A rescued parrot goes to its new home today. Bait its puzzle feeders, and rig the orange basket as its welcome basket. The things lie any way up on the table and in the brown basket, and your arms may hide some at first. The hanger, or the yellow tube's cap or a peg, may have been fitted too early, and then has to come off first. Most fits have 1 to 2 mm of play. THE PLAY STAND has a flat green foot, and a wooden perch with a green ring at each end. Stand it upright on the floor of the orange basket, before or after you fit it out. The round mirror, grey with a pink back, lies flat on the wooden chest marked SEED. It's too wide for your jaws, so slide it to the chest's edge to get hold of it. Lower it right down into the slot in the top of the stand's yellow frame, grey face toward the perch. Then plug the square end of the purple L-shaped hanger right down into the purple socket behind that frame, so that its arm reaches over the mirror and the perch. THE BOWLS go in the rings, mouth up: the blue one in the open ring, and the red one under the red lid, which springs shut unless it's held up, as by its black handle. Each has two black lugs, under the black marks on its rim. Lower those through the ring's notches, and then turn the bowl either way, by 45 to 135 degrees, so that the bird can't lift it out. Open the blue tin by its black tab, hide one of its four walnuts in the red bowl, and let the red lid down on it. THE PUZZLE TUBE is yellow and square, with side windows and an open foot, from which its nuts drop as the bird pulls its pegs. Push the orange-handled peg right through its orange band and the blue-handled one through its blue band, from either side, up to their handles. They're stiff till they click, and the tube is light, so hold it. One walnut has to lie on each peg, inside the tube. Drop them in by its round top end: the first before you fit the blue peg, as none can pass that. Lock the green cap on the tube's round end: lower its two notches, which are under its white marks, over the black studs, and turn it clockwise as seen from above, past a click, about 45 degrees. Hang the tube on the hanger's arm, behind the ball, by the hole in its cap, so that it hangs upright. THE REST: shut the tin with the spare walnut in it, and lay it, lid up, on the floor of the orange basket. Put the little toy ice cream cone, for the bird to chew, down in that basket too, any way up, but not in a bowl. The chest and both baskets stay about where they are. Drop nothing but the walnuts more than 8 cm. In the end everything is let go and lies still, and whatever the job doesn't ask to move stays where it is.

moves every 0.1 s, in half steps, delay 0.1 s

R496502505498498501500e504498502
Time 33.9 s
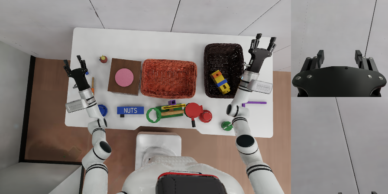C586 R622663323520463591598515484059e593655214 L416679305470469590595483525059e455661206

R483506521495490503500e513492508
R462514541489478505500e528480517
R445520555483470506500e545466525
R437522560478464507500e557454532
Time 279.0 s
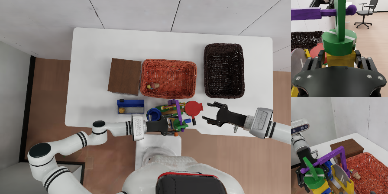C586 R563675247423557528542513590055e648604181 L535687233597522508507505400055e418632210

hold
hold
hold
hold
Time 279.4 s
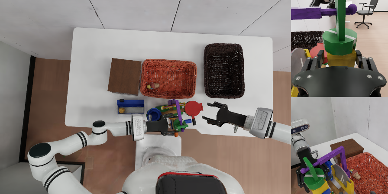C586 R563675247423557528542513590055e648604181 L535687233597523508507505400058e418632210

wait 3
L488496500
L477494498
L456490498498498501500
L441488498
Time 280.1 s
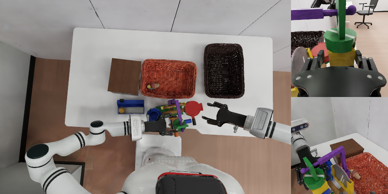C586 R563675247423557528542513590055e648604181 L533686233597523508507505400058e417631209

L436492508493492507500
L442496517489486512500
L450500526485478514500
L454504532484474515500e476460468
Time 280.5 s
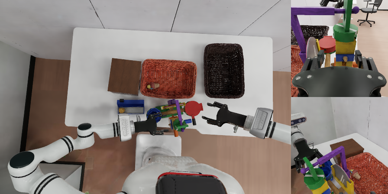C586 R563675247423557528542513590055e648604181 L521684235595528513514500401058e411622205

L454508532482472516500
L456510531480474518500
L458512530480474518500
L456512531482474516500
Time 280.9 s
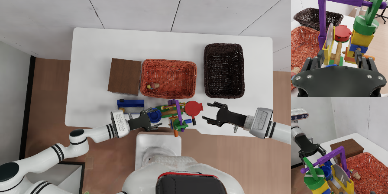C586 R563675247423557528542513590055e648604181 L512686241587541526533489406058e408614200

L456516528480472518500
L455518530480472518500
L456518524480474518500
L456520524480474518500
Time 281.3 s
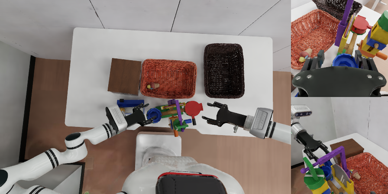C586 R563675247423557528542513590055e648604181 L504689247576555535552482417058e406608198

L458520523482474516500
L458520523482474516500
L457522521480474518500
L458522520480476518500
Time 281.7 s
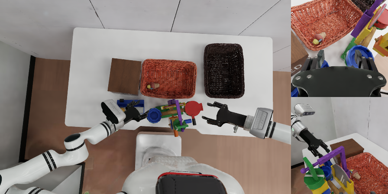C586 R563675247423557528542513590055e648604181 L495694252561569540569478431058e406605198

L460520519482476516500
L460520519482476516500
L462522515482476516500e517480544
L464522514482476516500e523480550
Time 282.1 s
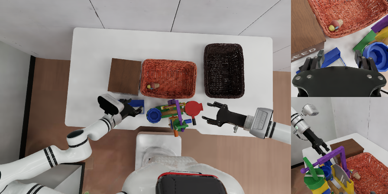C586 R563675247423557528542513590055e648604181 L487698255547579539582478447058e408603202

L463518517483478518500
L463520517482476516500
L465522513480476518500
L466522510480476518500
